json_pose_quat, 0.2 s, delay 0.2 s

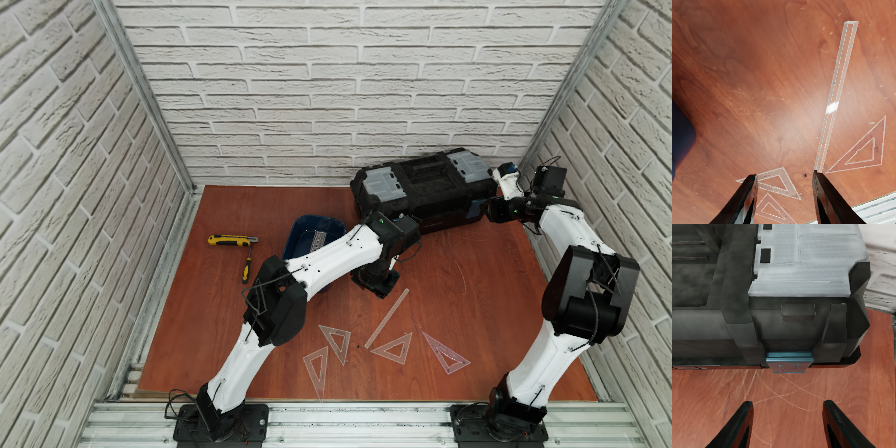R 511 -386 170, 70 21 -68, 28 -96 -1, 48. L 280 -38 108, 2 1 -100, -56 -83 -2, 42. Camera -118 53 878, 62 0 -78, 0 -100 0
{"right": {"position": [0.511, -0.386, 0.170], "rotation": [0.062, -0.908, -0.129, -0.393], "gripper": 0.048}, "left": {"position": [0.280, -0.038, 0.108], "rotation": [0.006, -0.955, 0.296, -0.008], "gripper": 0.042}}

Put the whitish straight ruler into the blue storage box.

{"left": {"position": [0.258, -0.068, 0.092], "rotation": [-0.007, -0.949, 0.315, -0.024]}}
